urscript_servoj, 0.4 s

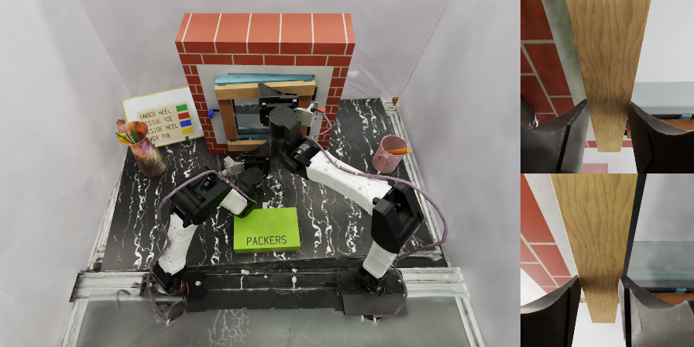R joints 44 98 82 15 43 91, 441 4 381, 100 3 1, 1 0 -100, 39. L joints -44 125 52 73 -44 -90, 440 6 123, 100 0 0, 0 -1 100, 39. Camera -179 -1 964, 52 3 -85, -1 -100 -4
servoj([0.7652, 1.7047, 1.4366, 0.2671, 0.7468, 1.5798]) # right
rq_move(144) # right
servoj([-0.7715, 2.1873, 0.9157, 1.2675, -0.7666, -1.5637]) # left
rq_move(144) # left

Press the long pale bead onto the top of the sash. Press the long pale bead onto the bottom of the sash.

servoj([0.7712, 1.7281, 1.4381, 0.2849, 0.7540, 1.5801]) # right
rq_move(255) # right
servoj([-0.7747, 2.1636, 0.9300, 1.2304, -0.7787, -1.5729]) # left
rq_move(255) # left
